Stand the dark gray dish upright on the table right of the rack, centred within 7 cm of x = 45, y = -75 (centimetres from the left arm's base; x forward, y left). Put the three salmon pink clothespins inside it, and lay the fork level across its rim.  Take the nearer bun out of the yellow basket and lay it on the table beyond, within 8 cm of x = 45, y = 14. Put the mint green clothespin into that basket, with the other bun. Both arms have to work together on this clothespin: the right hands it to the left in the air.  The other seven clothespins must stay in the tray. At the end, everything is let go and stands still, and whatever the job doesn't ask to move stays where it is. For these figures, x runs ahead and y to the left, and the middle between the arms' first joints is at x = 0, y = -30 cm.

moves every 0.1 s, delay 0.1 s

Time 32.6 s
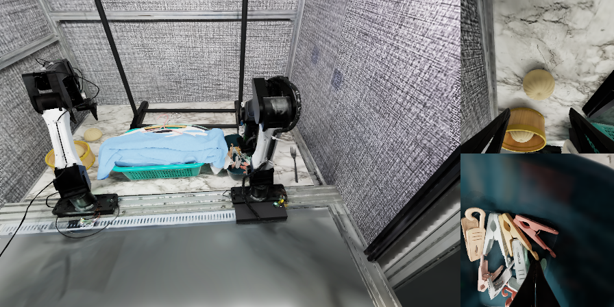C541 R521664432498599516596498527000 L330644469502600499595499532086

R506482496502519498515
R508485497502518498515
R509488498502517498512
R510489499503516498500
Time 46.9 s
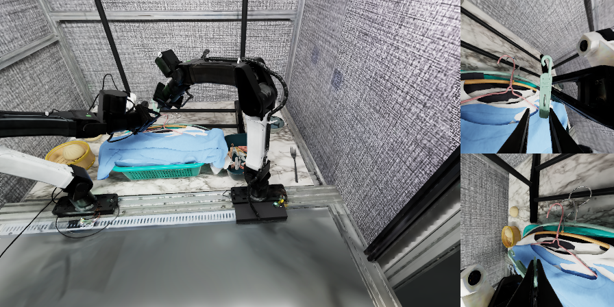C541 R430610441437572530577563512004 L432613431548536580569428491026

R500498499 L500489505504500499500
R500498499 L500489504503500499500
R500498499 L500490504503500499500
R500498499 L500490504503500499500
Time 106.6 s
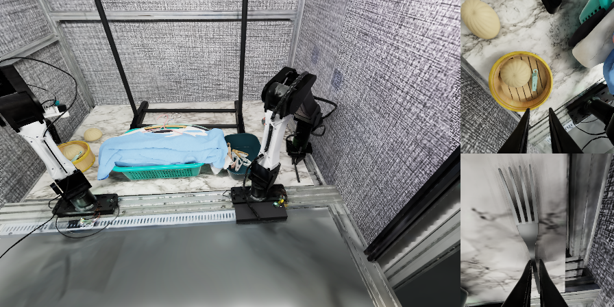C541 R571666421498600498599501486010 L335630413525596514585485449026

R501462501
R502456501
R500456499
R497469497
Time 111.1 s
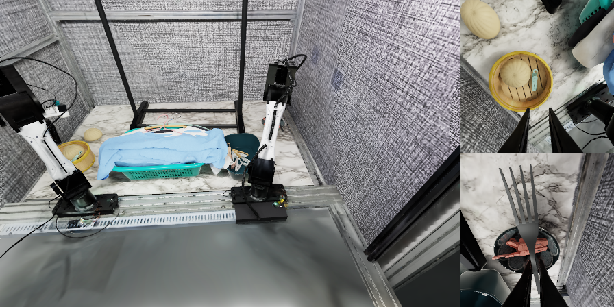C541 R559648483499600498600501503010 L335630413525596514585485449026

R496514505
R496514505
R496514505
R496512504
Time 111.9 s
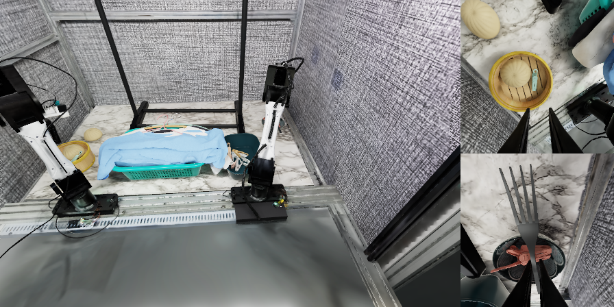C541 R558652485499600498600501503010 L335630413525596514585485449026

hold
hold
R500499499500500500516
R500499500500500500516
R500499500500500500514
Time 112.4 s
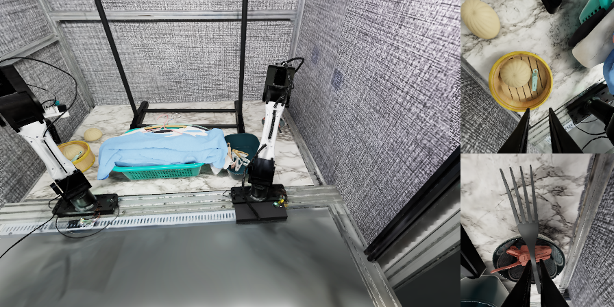C541 R558652485499600498600501503025 L335630413525596514585485449026

hold
hold
hold
R500489499
R500478498501500500500
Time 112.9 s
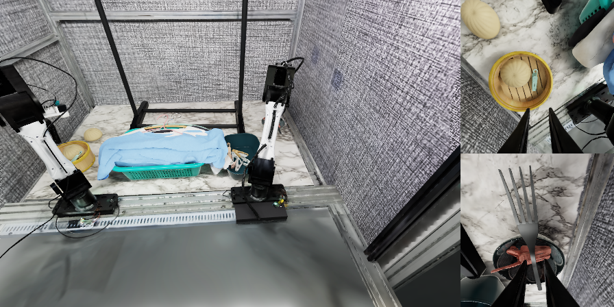C541 R558652485499600498600501503025 L335630413525596514585485449026

R500466493
R500461485500500500500
R499468484
R499474487
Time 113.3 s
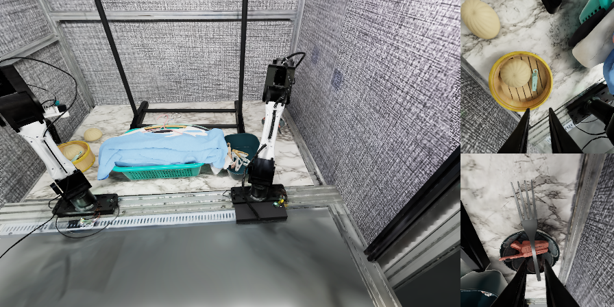C541 R557644485499600499600501503025 L335630413525596514585485449026

R499481492
R500486494
R500487495
R500487496
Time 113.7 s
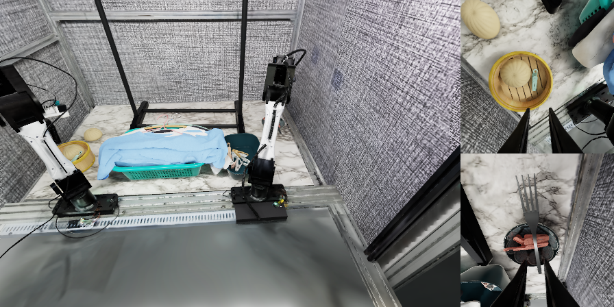C541 R557643484499600498600501503025 L335630413525596514585485449026

R501488496
R501491498
R501496499
hold
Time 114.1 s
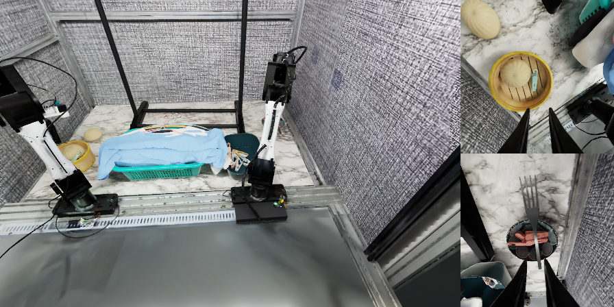C541 R557640483499600500600501503025 L335630413525596514585485449026

R502502500
R501502500
hold
hold
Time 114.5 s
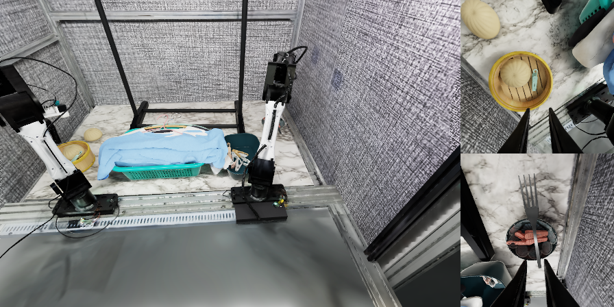C541 R557640483499600500600501502025 L335630413525596514585485449026

hold
hold
hold
hold
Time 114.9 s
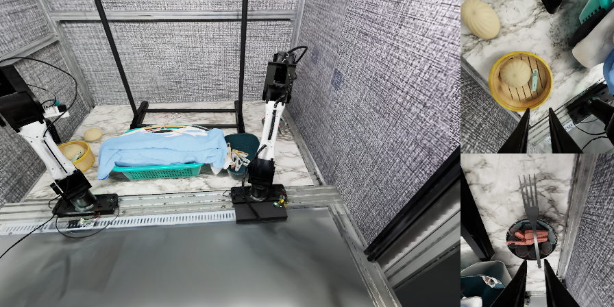C541 R557640483499600500600501503025 L335630413525596514585485449026

hold
hold
hold
hold
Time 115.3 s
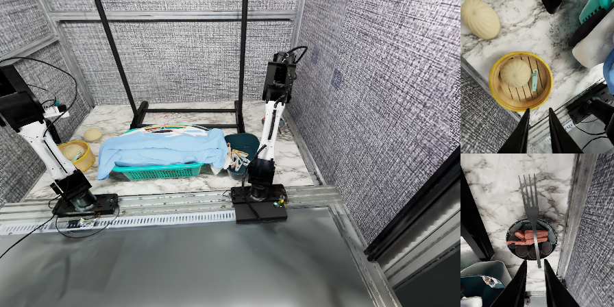C541 R557640483499600500600501503025 L335630413525596514585485449026

hold
hold
hold
hold
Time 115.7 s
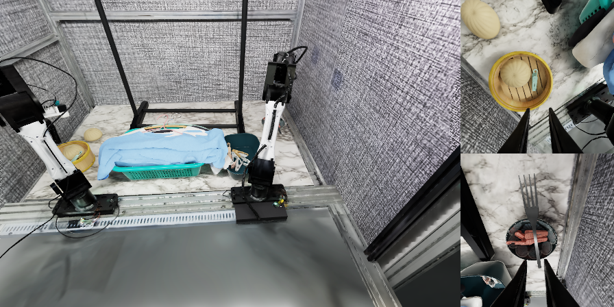C541 R557640483499600500600501503025 L335630413525596514585485449026

done
